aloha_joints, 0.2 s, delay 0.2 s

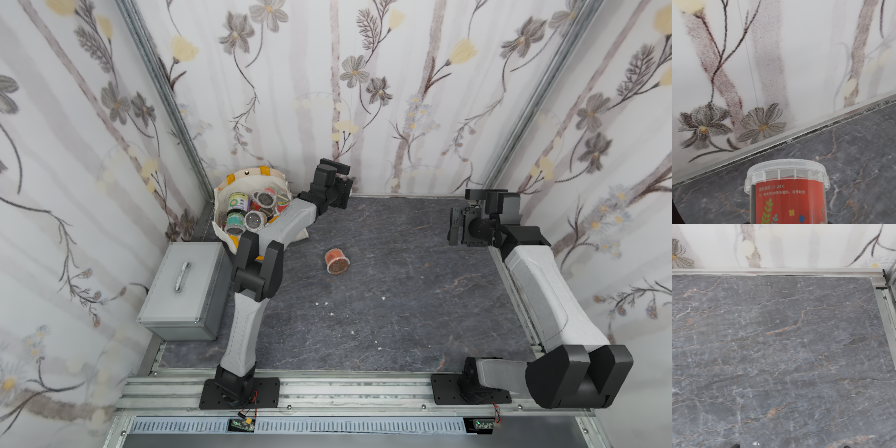R joints -1 73 71 -40 0 0, 341 -310 233, 74 -2 -67, -2 -100 1, 74. L joints -25 128 112 -11 0 1, 574 40 166, 81 -37 -46, -42 -91 -1, 54. Camera -147 72 882, 64 -3 -77, -2 -100 2
[-0.434, 2.242, 1.953, -0.192, 0.001, 0.012, 0.73, -0.013, 1.271, 1.236, -0.696, 0.007, -0.005, 1.00]

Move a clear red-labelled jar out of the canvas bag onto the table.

[-0.429, 2.272, 1.820, -0.064, 0.005, -0.001, 0.52, -0.013, 1.271, 1.236, -0.696, 0.007, -0.005, 1.00]
